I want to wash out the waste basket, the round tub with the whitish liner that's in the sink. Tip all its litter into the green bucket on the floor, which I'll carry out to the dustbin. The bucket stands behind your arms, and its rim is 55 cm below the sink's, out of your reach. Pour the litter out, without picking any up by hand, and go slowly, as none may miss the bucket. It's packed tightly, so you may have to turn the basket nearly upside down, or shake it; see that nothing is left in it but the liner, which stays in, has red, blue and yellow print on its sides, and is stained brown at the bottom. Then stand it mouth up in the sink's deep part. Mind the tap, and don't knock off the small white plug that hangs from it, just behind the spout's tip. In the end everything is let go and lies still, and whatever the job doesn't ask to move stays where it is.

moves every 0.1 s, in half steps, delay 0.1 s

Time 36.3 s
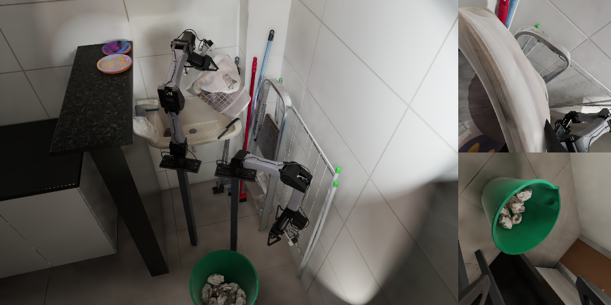C546 R551873437452575455471438427092 L483704584580557518551451429019

L499510466480504498490
L500504473484502497490
L500502479488502499490
L499500487494500500490
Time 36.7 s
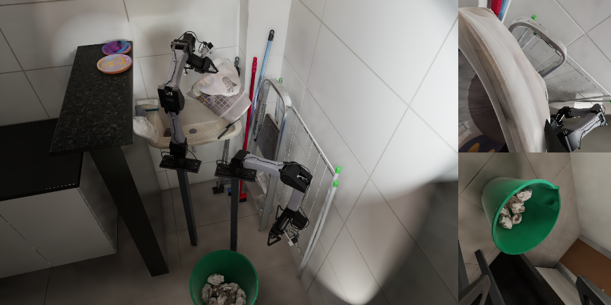C546 R551873437452575455471438427092 L483706581581558513549446432019

L500500494
hold
hold
hold
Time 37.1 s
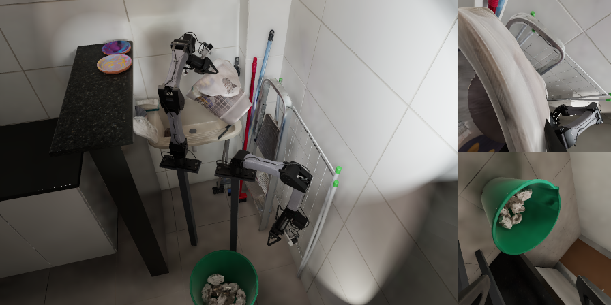C546 R551873437452575455471438427092 L483706580581558511549444434019

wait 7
L491504508503498503490
L485512516505500504490
L469536535509500511490
L452558551513502518490
L442584558511504526490
L437604559508508531490
L435612552506510537490
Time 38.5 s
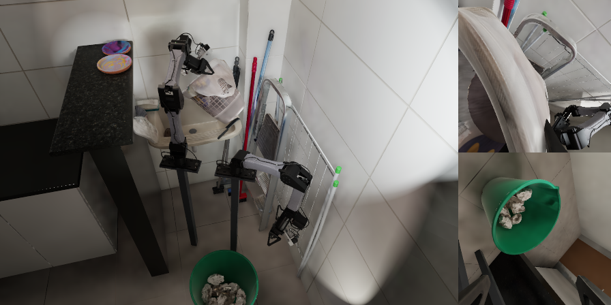C546 R551873437452575455471438427092 L476711585577562516554451431019

L433612545507512540490
L435602537509512540490
L438594536514512539490
L446588536517512536490
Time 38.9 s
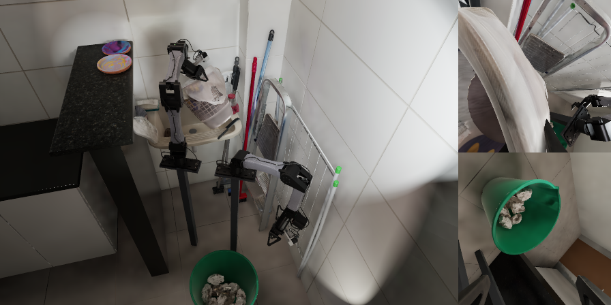C546 R551873437452575455471438427092 L467725591566573515559461429019

L452586536521512535490
L462578531525510534490
L468568526530510534490
L474552519534510533490
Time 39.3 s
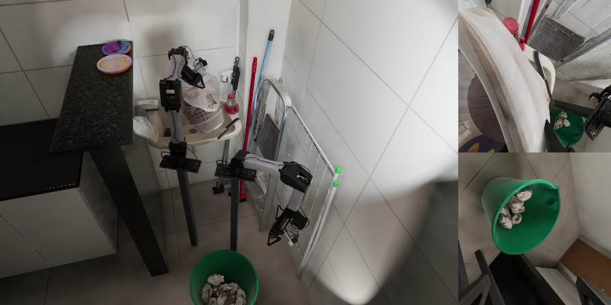C546 R551873437452575455471438427092 L462739594556581515561471426019

L477538521539510532490
L487536523541512531490
L488536526541512531490
L489536532541510531490
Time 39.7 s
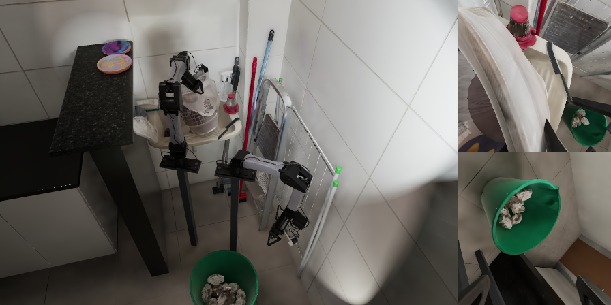C546 R551873437452575455471438427092 L460746594548585522560487421019

L487534538543508531490
L487532546545508532490
L486532550547508530490
L486538554547508530490
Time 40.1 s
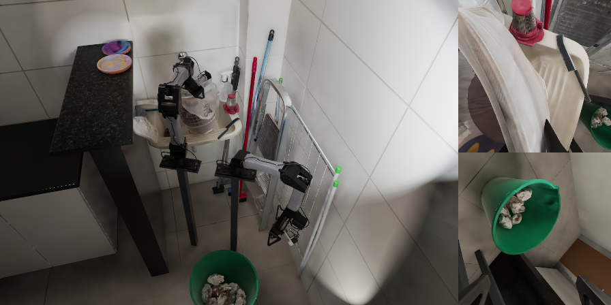C546 R551873437452575455471438427092 L461754595541586530557502418019

L490544555547508532490
L494556550541508531490
L494570542533506530490
L492578535524506526490
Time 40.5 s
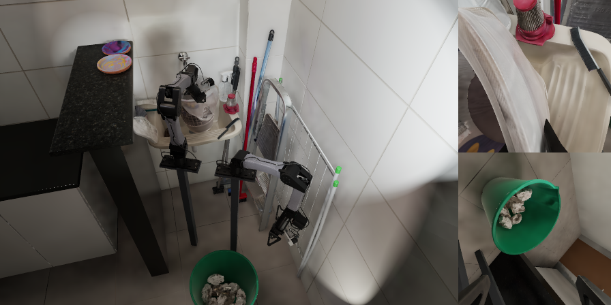C546 R551873437452575455471438427092 L462764599535585540552518416019

L493578533520506524490
L494580534513506520490
L497584532507506521490
L494580527501506517490
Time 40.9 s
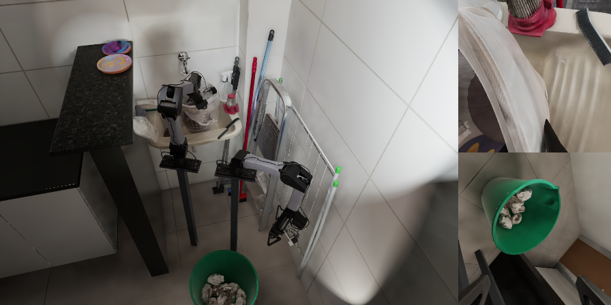C546 R551873437452575455471438427092 L463776600531586541548523415019

L492576521497506516490
L492568514496504515490
L491564510496502513490
L491562502497502512490
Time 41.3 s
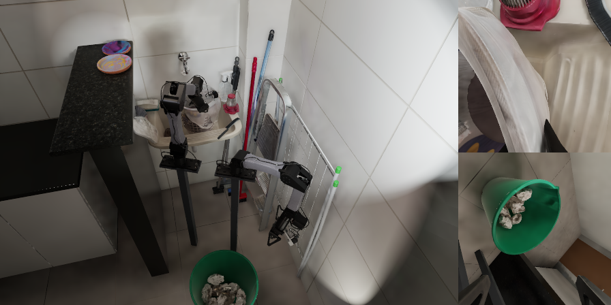C546 R551873437452575455471438427092 L464784603530587539545523414019

L491562495497502512490
L491558493497500512490
L490552491497500512490
L490546491497500512490
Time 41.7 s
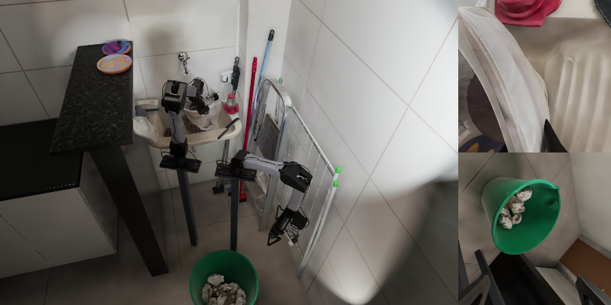C546 R551873437452575455471438427092 L464788604530587539544523413019

L488540490495500511490
L488536490495500511490
L488534490495498511490
L488534490495498511490
L488534490495498511490
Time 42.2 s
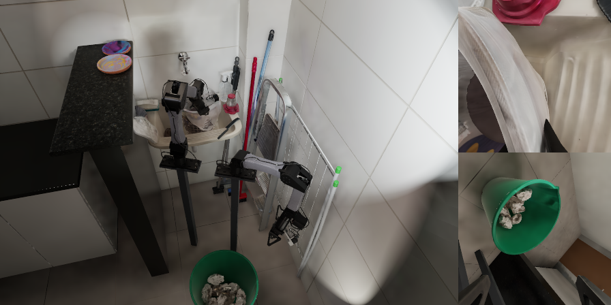C546 R551873437452575455471438427092 L464790604529587539544524413019

L488530490495498509490
L486524490496498507490
L486520492496498507490
L486518490494498505490
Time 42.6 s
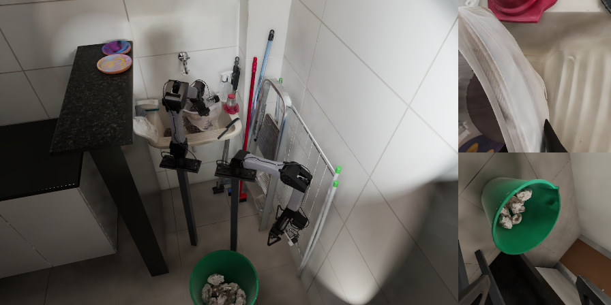C546 R551873437452575455471438427092 L464791604528588539543525413019

L488518490494498505490
L490518491494498505490
L491518489494498505490
L491518489494498505490
L488518490494498505490
L488518490494498505490
L488518490494498505490
L490518491494498505490
L490518491494498505490
L493510494494498505490
L499504498494498505490
L496504499494498505537
L496504499494498505537
L494502500495498503528
L498490501
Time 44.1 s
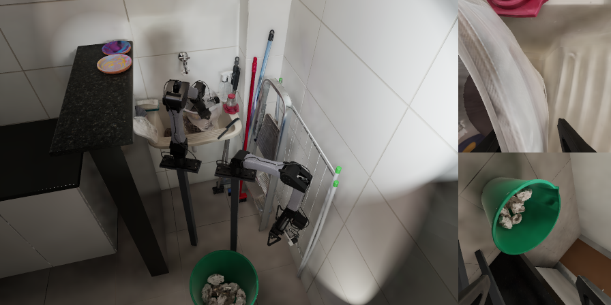C546 R551873437452575455471438427092 L464793604526589538543524413054

L499486502
L499486502
L499466502
L501446502
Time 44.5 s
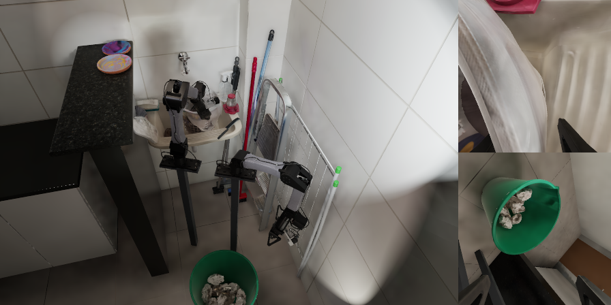C546 R551873437452575455471438427092 L464793603525590536543523413054

L504414499
L504390493
L501366488
L500358479
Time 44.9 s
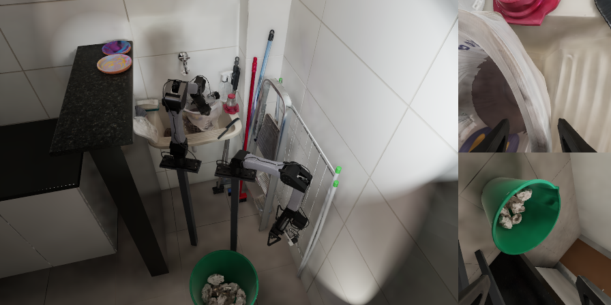C546 R551873437452575455471438427092 L464783605526589537543524413054

L494378463
L490396447
L489428443493500502500
L492444450
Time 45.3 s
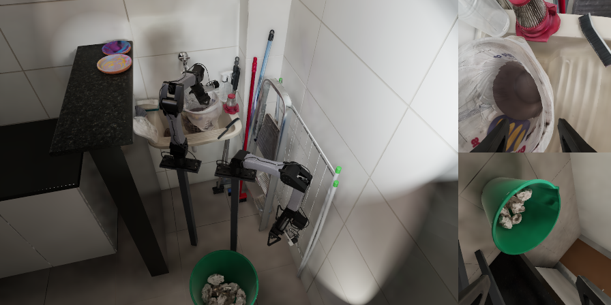C546 R551873437452575455471438427092 L464765603526588539543525413054

L495464465
L498476479
L499478487
L500476492
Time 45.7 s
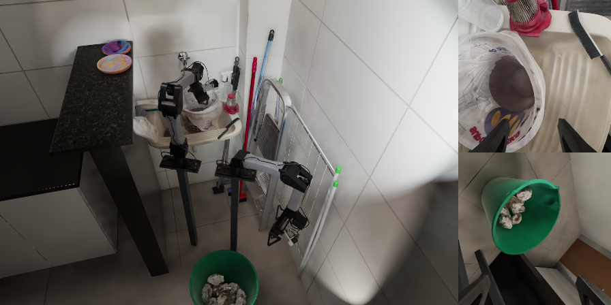C546 R551873437452575455471438427092 L463762598525590535543522412054

L502476494507500498500
L503474497507500498500
L503476497507500498500
L502484499
